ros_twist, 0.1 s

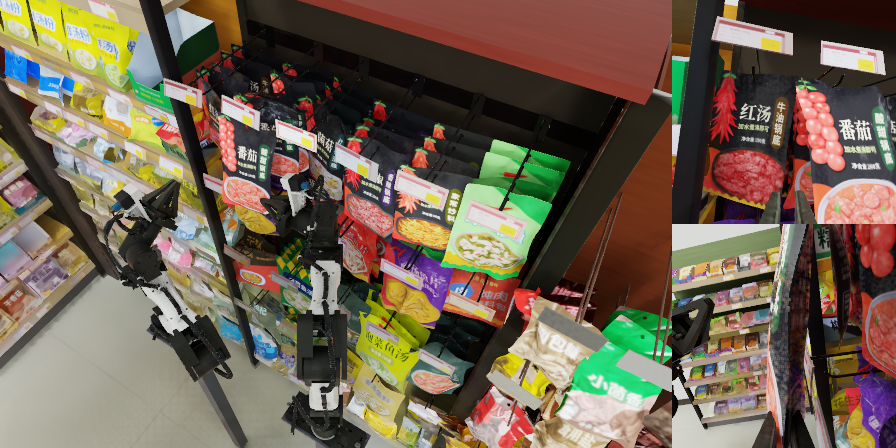R 277 103 1408, 0 100 10, 98 2 -19, 9. L 165 275 1466, 86 -8 50, -14 -99 8, 9. Camera -302 -446 2273, 54 33 -77, 52 -85 0

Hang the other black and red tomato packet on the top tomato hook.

right_twist: {linear: {x: 0.009, y: 0.002, z: 0.054}, angular: {x: 0.00, y: -0.04, z: 0.00}}
right_gripper: {position: 0.000}
left_twist: {linear: {x: 0.000, y: 0.000, z: 0.000}, angular: {x: 0.00, y: 0.00, z: 0.00}}
left_gripper: {position: 0.010}
